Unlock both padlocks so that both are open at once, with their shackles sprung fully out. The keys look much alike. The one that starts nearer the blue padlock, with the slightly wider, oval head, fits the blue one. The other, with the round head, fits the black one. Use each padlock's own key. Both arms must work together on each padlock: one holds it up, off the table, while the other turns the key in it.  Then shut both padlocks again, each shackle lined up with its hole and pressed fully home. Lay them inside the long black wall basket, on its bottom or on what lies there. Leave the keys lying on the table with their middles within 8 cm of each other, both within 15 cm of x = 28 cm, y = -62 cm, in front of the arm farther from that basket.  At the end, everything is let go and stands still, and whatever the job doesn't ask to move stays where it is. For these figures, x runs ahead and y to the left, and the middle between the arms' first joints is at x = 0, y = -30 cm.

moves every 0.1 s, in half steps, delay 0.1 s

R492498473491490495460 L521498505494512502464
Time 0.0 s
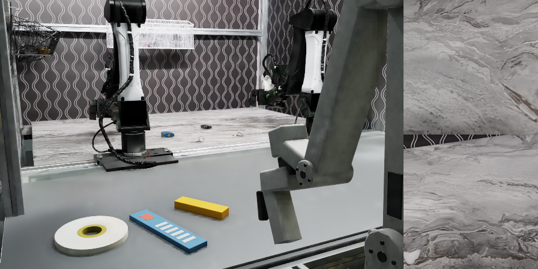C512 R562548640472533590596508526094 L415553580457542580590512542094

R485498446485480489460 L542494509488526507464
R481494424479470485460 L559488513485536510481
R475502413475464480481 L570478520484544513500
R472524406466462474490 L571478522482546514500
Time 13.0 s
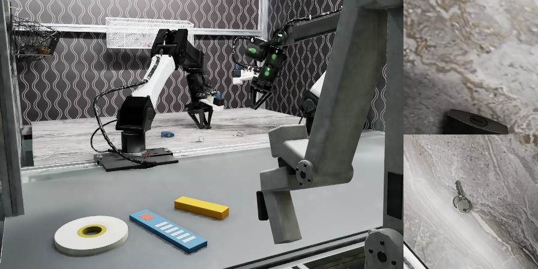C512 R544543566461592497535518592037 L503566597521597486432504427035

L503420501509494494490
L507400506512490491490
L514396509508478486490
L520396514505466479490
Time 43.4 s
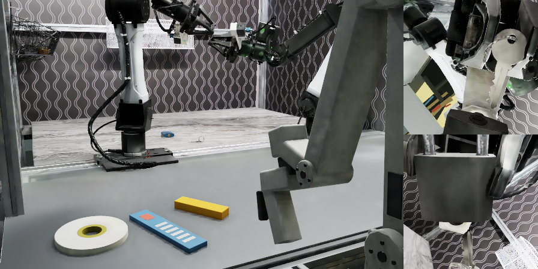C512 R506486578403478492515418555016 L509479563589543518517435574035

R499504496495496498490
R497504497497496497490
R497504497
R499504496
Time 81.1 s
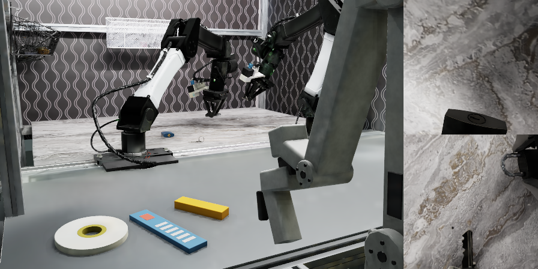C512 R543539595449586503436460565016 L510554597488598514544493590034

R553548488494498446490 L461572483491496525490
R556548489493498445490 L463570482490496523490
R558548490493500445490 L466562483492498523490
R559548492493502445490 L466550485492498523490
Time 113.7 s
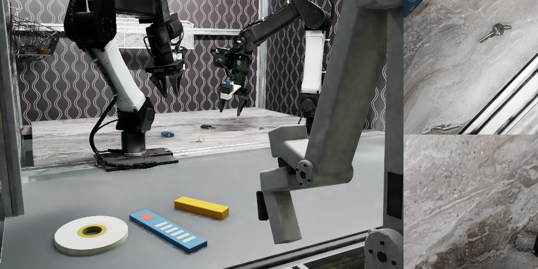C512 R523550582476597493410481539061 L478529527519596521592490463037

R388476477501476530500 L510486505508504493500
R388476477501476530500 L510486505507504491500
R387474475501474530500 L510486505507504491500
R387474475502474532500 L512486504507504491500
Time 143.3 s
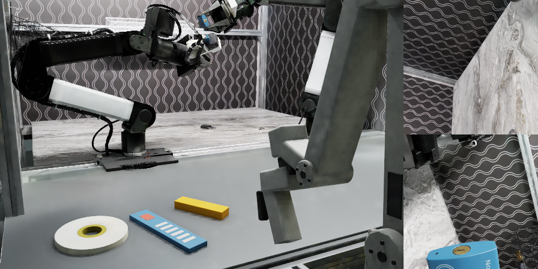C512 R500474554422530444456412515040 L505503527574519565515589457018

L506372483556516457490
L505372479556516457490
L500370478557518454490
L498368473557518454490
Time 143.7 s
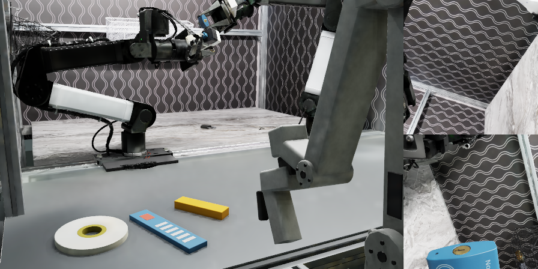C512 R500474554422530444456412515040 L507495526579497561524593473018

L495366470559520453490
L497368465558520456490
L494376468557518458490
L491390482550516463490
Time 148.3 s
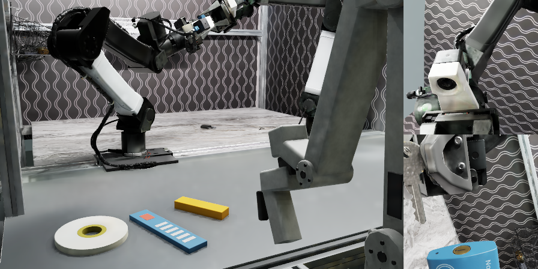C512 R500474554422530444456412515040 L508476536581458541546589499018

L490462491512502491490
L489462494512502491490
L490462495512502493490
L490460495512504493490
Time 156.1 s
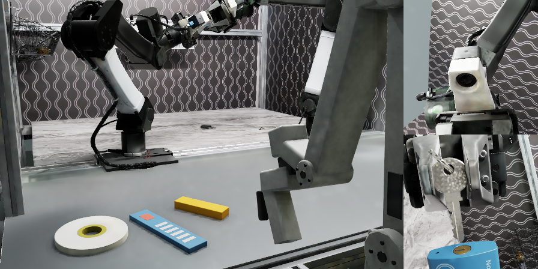C512 R500474554422530444456412515040 L505471539582456536547588499018

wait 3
L499500503
L500502504
L500502504
L500502504
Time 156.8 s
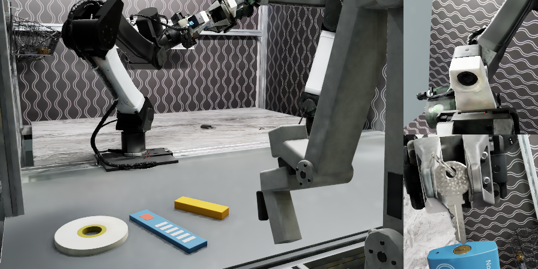C512 R500474554422530444456412515040 L505471539582456536547588499018

hold
L497500503
hold
L499500503
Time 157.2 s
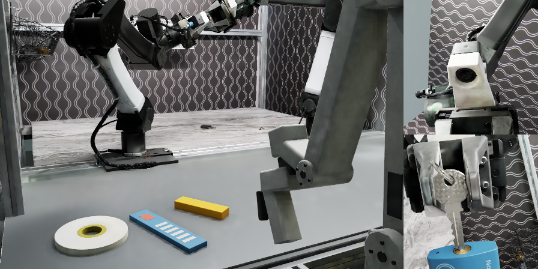C512 R500474554422530444456412515040 L505472540582456537547588499018

L499498503
L498498505
L498500507
L498500507
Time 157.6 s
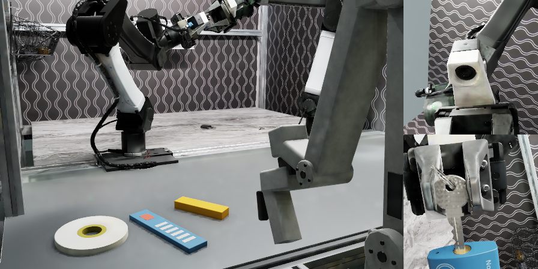C512 R500474554422530445456412515040 L505472541582456536547588499018

L498500505
hold
hold
hold
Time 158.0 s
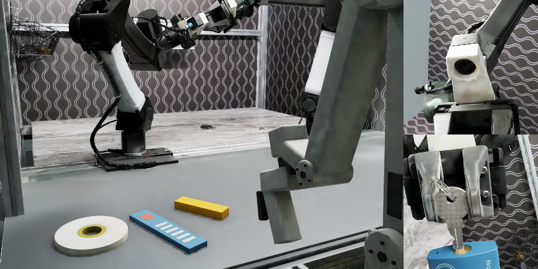C512 R500474554422530445456412515040 L504472542582456537547588499018

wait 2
L500502504
L500502506499500503490
R501500497 L498502507
L496500506499500503490
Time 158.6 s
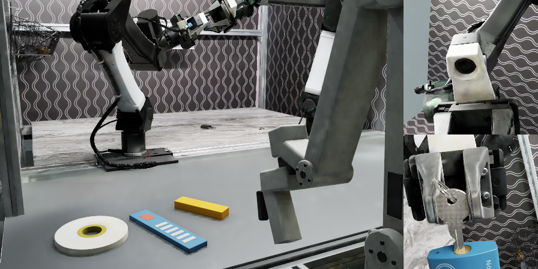C512 R500474554422530445456412515040 L504472543582457536547588499018

L497502508497500503490
L497502508498500505490
L500504506492504518490
L502506506486504531490
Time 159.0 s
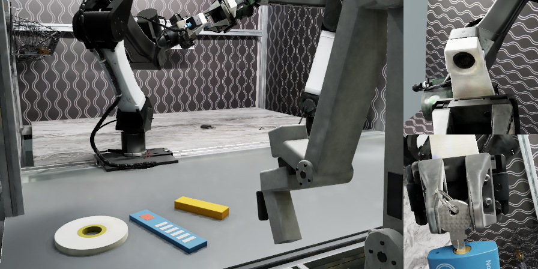C512 R500474554422530445456412515040 L504472544584459536545589498018

L501506504483506539490
R501502497 L503510503481506544490
R501508497 L503514503481506546490
R501510497498498494490 L503516503482504548490
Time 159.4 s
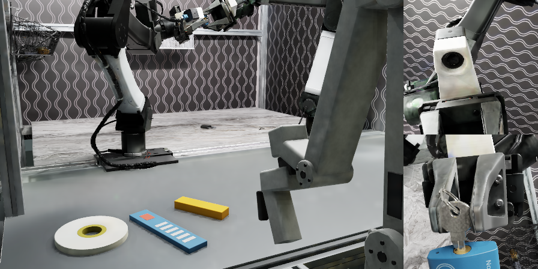C512 R500472554421528445458410514040 L504471544591477535528596491018

R501514497497498493490 L501520504482504548490
R499516498497498493490 L501522504482504548490
R499522498496498491490 L500524500483506550490
R499524498496498491490 L499526496486506551490
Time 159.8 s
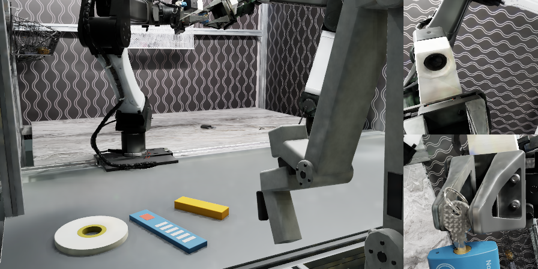C512 R500470554421527445460409513040 L504469544595500533506598482018

R499526498496498491490 L499526496491504538490
R499526496496498491490 L498528494499502524490
R498526494496498491490 L497528497501500513490
R498522494497496493490 L496526500499498509490
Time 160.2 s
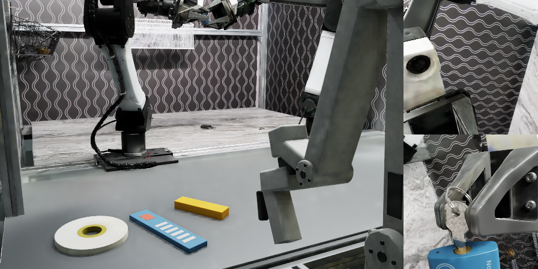C512 R500471555421528446459410514039 L504470545594517530490597477018

R498518494498496494490 L496522501498498507490
R498514494498496494490 L498520501498498505490
R500512496 L498516501
R500510496 L498514501
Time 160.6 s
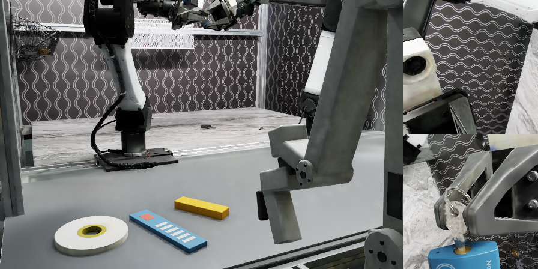C512 R500472555421529446457411514039 L504471544594518530489597477018

R500510496 L499514503
R500510496 L500514500
R500510496 L500514500
R500510496 L499514503
R500510496 L499514503
R500508496 L499514503
R500508496 L500512500
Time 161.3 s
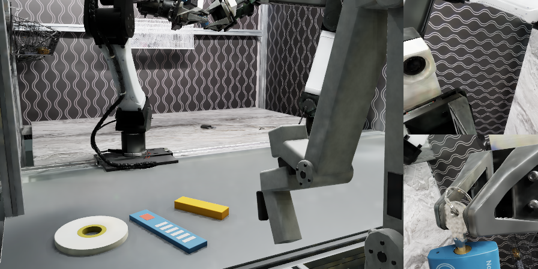C512 R500473555422530446457411514039 L504471544594519530489596476018

R500506496 L501512502
R500504496 L501510502
R500504496 L499510503
R500504496 L499510503
R500504496 L499510503
R500504496 L501510502
R500504496 L501510502
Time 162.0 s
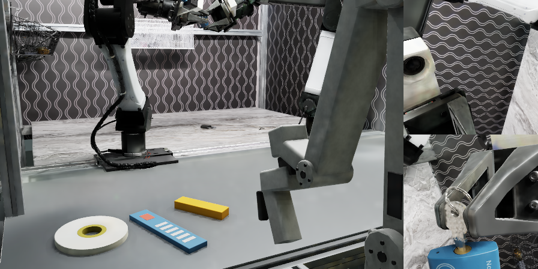C512 R500473554422530445456411514039 L504472544593519530488596475018

R500502496 L501508502
R501502497 L499508503
R501502497 L499508503
R501502497 L501508502509498490490
L502506499512496476490
L503504497516494464490
R500494500 L503496497516494457490
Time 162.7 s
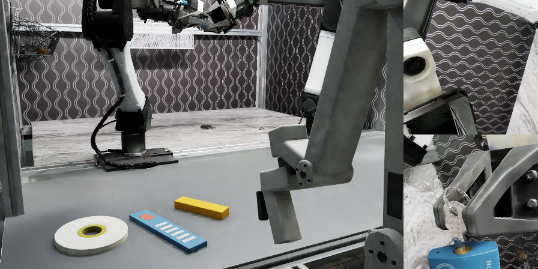C512 R500475554423532444454413515039 L504473544594513532494597478018

R501488502500502506490 L504490499516496453490
R501488504500502506490 L502488499515496451490
R501488504500502506490 L502484495515496451490
R501484504501502508490 L502478489517496450490
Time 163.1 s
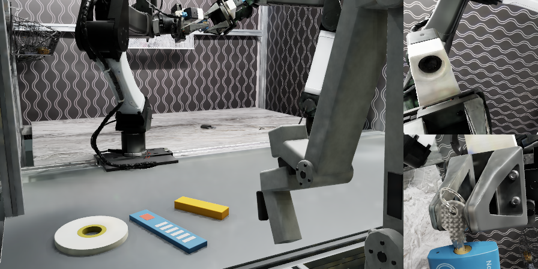C512 R500476554424532444452413515039 L504474544593490535516598487018

R500486506503502507490 L504476483517496455490
R497488510502504506490 L503476480515496462490
R495492515504508505490 L503478475513498467490
R490496519504510505490 L502480473514498471490
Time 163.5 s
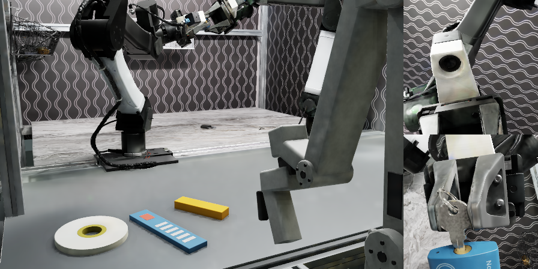C512 R500475553425531442453413515039 L505473542588470536535594493018

R489496521506510504490 L505480464514498475490
R489498521505512502490 L507482457514500480490
R488502524505512502490 L507490463510502487490
R487502527507514502490 L506492461512502491490
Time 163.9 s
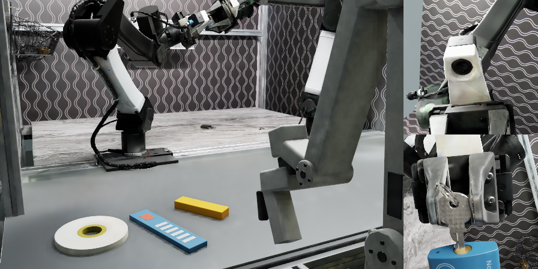C512 R501474552425529440454412515039 L506472540584460536545589496018

R486504525507514502490 L502496473507496491490
R489502521504512500490 L501504480503494492490
R489502521504510500490 L498512494500492496490
R490500519503510501490 L498516501499490496490
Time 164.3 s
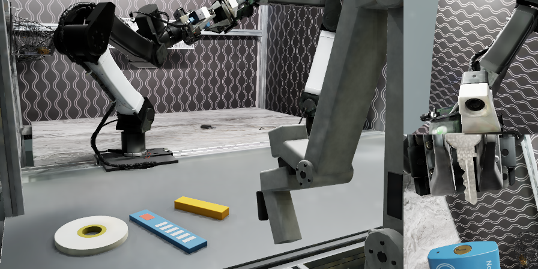C512 R500474553424530442454412514039 L507468533583454530549587499018

R490500519503510501490 L500516500499490496490
R490500519503510501490 L504518494496492495490
R490500519503510501490 L502518495497490497490
R490500519503510501490 L501522504495490498490
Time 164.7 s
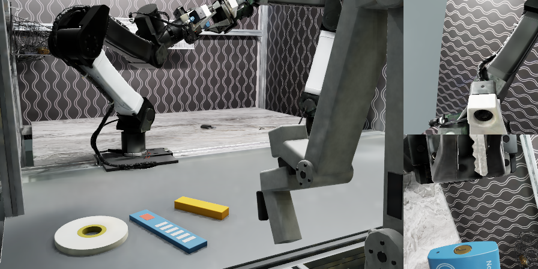C512 R500474553424530443454412514039 L508467530582450529552586501018

R493500516503508501490 L499524513494490500490
R495502510 L500526517494490502490
R498502507 L500526515494492502490
R500502504 L501528514495492504490
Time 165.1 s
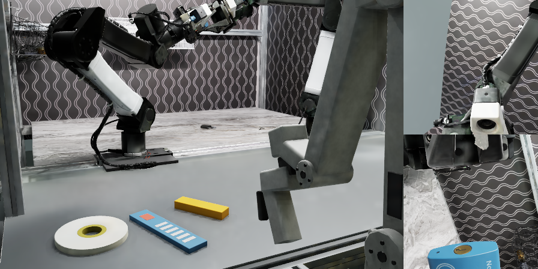C512 R499474554422531445455412514039 L507466529580448530553584502018

R500500504 L501528514495494504490
R500500504 L501526514495494504490
R500500504 L501526513494494502490
R500500504 L502526510494494502490
R500500504 L502524510494494502490
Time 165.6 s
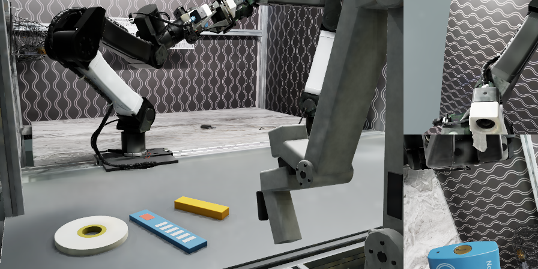C512 R499474554422531445455412514039 L508466530580449530553585502018

L500524511494494502490
L500524511495494504490
L502524510495494504490
L502524510495494504490
L502524510495494504490
L501522508494494502490
L501522508494494502490
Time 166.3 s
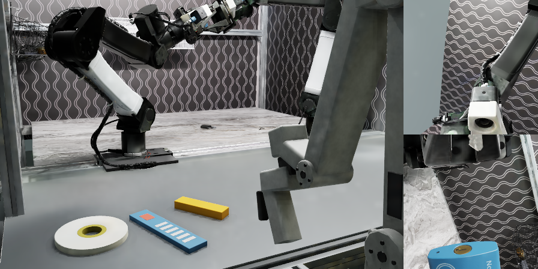C512 R499474555422531445455412515039 L508467530580449531553585502018

L501520508496496501490
L499518509
L498518507
L500516506
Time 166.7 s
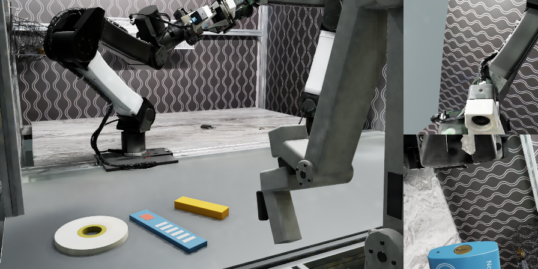C512 R499474555422531445455412515039 L508468530580449532553585502018

L500514504
L500514504
L500514506
L500514504
R500502511491508493490 L500514506
R501504519481516484490 L500512504
R500506528472524479490 L500512504
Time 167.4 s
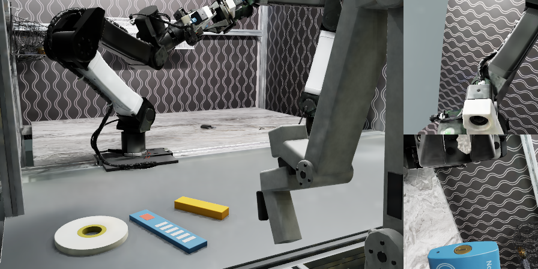C512 R499475555421531446454413517039 L508468530580450532553585502018

R501508530467528476490 L500512504
R502508532465528475490 L500512504
R503502531465530477490 L500514504
R503496529466530479490 L498512507
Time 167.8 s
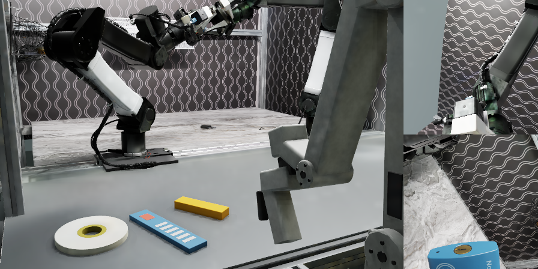C512 R499477561419533452447424537039 L508468530580450532553585501018

R503498529464530480490 L498512507
R505498528464530480490 L500512504
R505498530464530480490 L500512504
R505496528463530482490 L500512504
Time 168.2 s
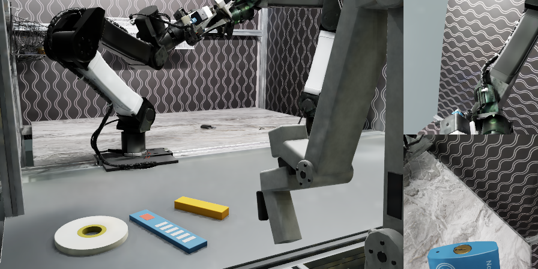C512 R498479566416536459446438557039 L508468530580450532553585501018

R505498528463532482490 L500512504
R505498528464532484490 L493520477495496504490
R505496528464532484490 L485528450490494506490
R505490519475522491490 L486532454490494506490
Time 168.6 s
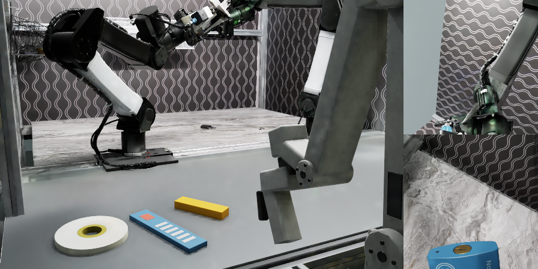C512 R499481571414538466451457576039 L508468528580450533552585501018

R504490520474524493490 L503538497477494511490
R504490522471524492490 L528562556458492519490
R505492528469530491490 L542568580446492521490
R503492531467532492490 L538548575446494517490
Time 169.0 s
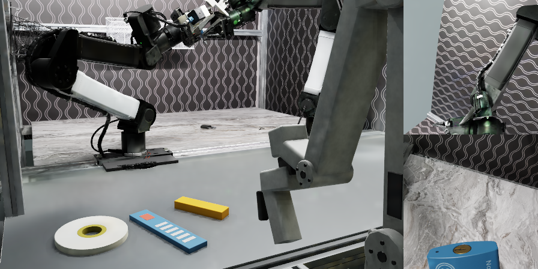C512 R499482575413540471459472587039 L507471524582455536550586494018

R503492531465532492490 L536530570449496511490
R502492532465532492490 L533526567449496507490
R502492532465534492490 L534530566449496507490
R502492532466534494490 L536534565449496507490
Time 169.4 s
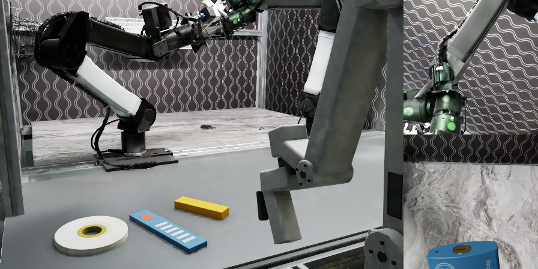C512 R499483580412542479473492596039 L513478536584473548543586472018

R500492532464534495490 L536534563450496504490
R500494534464534495490 L535532562452496504490
R499492535464534497490 L535532562452494504490
R499494535464534497490 L535534562452492504490
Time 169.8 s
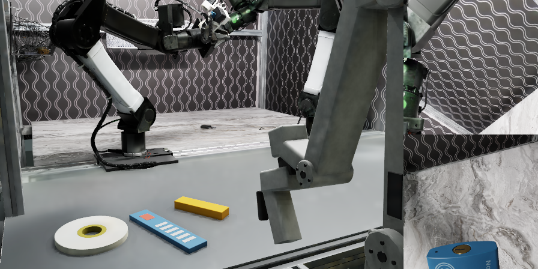C512 R500484584411543486490512599039 L520486547584493555539578450018

R497496536465534499490 L532532560454490503490
R495498536463534499490 L534534560454490503490
R496498538463536499490 L534540560455490505490
R494498539464536501490 L534544560455488505490
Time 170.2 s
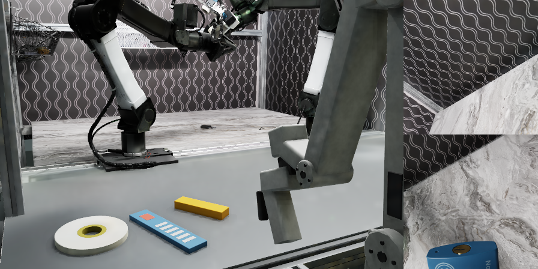C512 R500485589411545493508531595039 L526493558580511558539565434018

R496496538465536503490 L534546560455486507490
R496496538467536502490 L534548560455486507490
R495492530478526504490 L522530539469490503490
R495490530478526504490 L521534537469488503490
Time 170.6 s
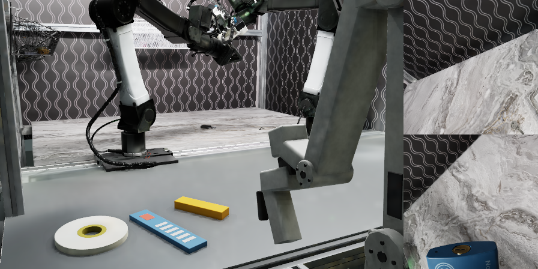C512 R500487594411546500525548584039 L532502568575529559541550423018

R495490532476526505490 L522538541467486504490
R496488527483522507490 L523526536474490504490
R495488530481524507490 L523538536472488505490
R493486531480526508490 L523544538468486506490
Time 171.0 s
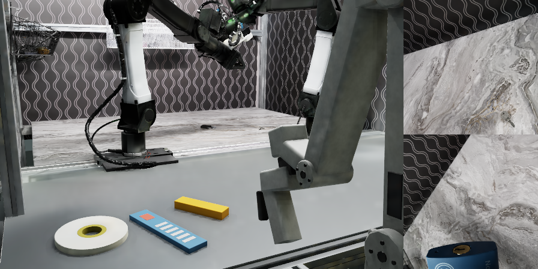C512 R500488597412548505536558573039 L535508575570541558544539419018

R493486526484522508490 L521532532476488505490
R495490530481524507490 L522542534472488506490
R495488532480526508490 L522550534469486508490
R496488527484522508490 L521538531474488506490
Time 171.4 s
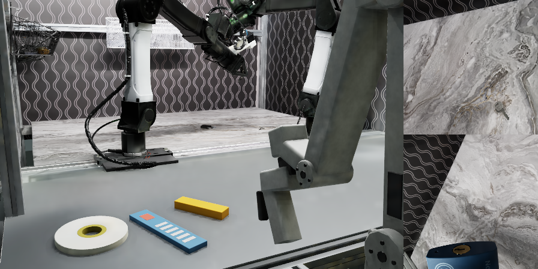C512 R500489601413548509543567560039 L538515581564552556548529417018

R495488530482524509490 L521548532471486509490
R493486533480526510490 L519556531468484511490
R494486528487522510490 L518542529475486508490
R495486532485524510490 L515556528472484511490
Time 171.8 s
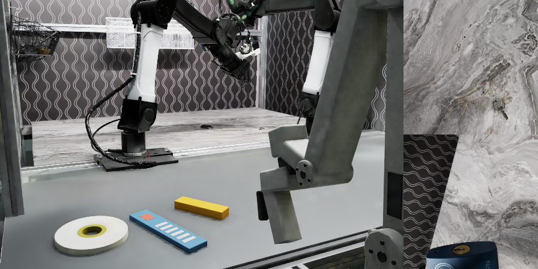C512 R500490604414549514550574545039 L542523588558563552554519418018

R496484534481528512490 L515564526468482512490
R495484530487524510490 L517550526476486509490
R493486533485526510490 L514560525473484513490
R494486534481528512490 L511568522470482516490
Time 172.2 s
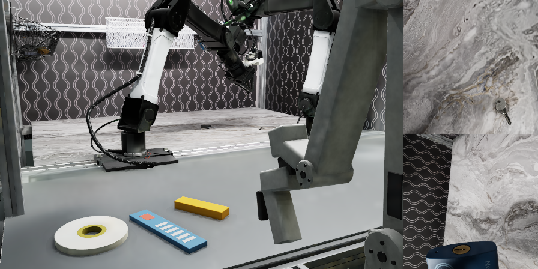C512 R501491607415550519553579529039 L545531593550572548560511420018

R495482530488522513490 L512552521475484512490
R495480532486524514490 L507566519472482515490
R494480534484528515490 L506576515469480519490
R495482530488524513490 L505560513474484515490
